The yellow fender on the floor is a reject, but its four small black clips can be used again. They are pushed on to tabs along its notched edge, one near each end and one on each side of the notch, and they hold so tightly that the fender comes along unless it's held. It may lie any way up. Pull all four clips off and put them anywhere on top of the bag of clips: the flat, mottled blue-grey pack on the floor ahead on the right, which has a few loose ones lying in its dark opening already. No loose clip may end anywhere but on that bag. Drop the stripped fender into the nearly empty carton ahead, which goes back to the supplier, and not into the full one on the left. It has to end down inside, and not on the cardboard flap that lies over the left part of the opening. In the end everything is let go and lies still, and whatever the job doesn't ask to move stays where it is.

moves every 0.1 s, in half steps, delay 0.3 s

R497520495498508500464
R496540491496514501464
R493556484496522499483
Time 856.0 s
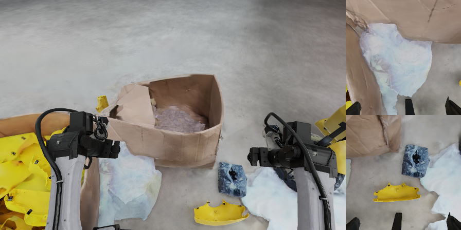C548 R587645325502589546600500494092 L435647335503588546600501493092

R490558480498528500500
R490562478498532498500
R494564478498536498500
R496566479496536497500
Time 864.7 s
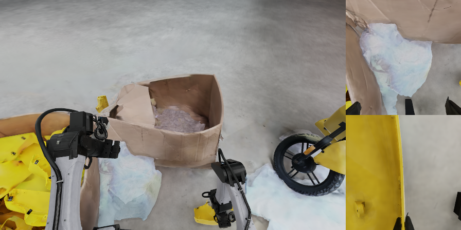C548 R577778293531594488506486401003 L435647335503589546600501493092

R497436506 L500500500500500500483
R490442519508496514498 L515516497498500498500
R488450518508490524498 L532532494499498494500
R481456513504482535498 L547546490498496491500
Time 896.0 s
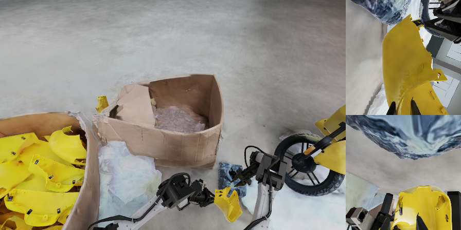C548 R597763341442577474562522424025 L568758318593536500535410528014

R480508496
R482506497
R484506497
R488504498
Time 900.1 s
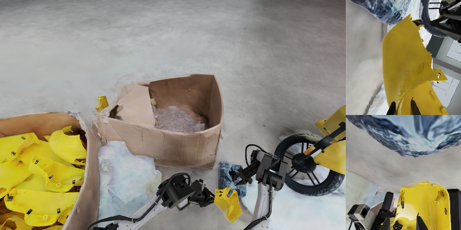C548 R598761341442577473562521424026 L568758318593536500535410528014

R478510496
R475512493
R471514492
R472510495
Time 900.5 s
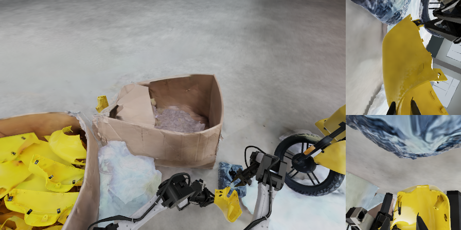C548 R597763340442577474562521424026 L568758318593536500535410528014

R476504498
R480502498
R482502499
R482502499
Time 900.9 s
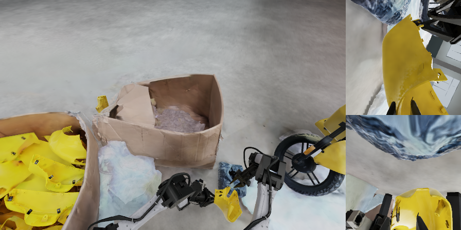C548 R596764339442577473562521425026 L568758318593536500535410528014

R482502499
R484500501
R489500502
R496498501
R498500500
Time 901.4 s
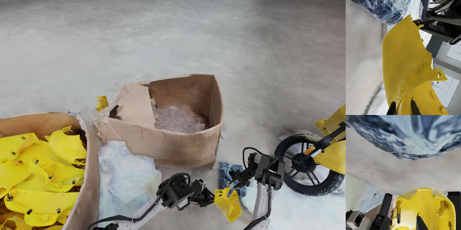C548 R595765339441576473562520424026 L568758318593536500535410528014

hold
hold
hold
R502498502502500500490
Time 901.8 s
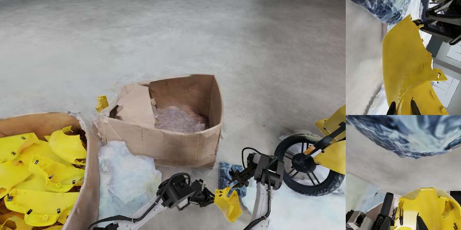C548 R594765339441576473561521424026 L568758318593536500535410528014

R502498502502500500490
R502498502500500500485
R502498500500500500487
R502498500500500500491
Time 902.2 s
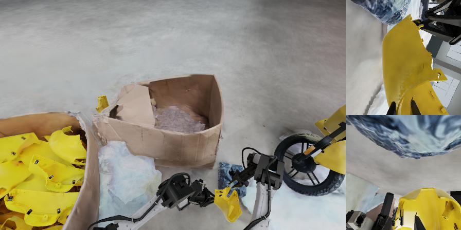C548 R594765339441576473561521424017 L568758318593536500535410528014

hold
hold
R507490503500500500526
R513484507500500500526
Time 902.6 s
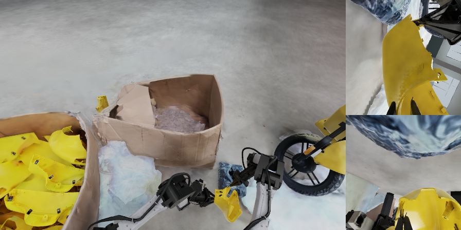C548 R594765339441576473561521424000 L568758318593536500535410528014

R524474513502500498516
R535466521505500497500
R529474518507500497500
R528484515507500495500
R522490510507498497500
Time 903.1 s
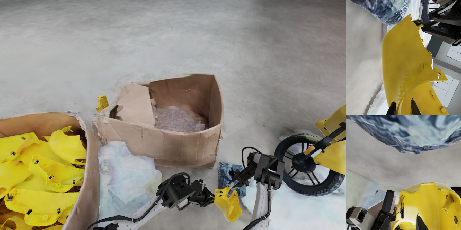C548 R594762339439574471561519423025 L568758318593536500535410528014

R520490512507498497500
R518490512507498497500
R517492507505498497500
R515494507
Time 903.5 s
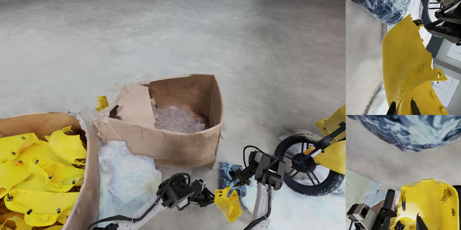C548 R595761340439574472561520423025 L568758318593536500535410528014

R511494504
R507496503
hold
hold
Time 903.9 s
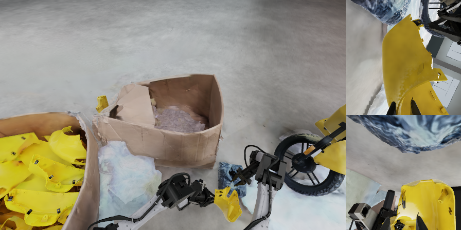C548 R597760341440575473561521424025 L568758318593536500535410528014

hold
hold
hold
hold
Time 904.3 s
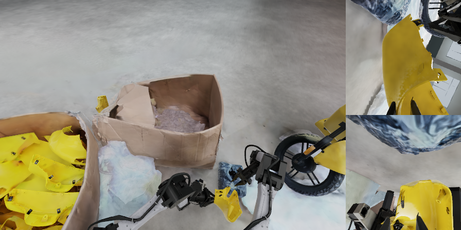C548 R597760341441576473562521424025 L568758318593536500535410528014

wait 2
R494508499
R489516496
R485520495
R479522490
R477522483
R475522483495502503500
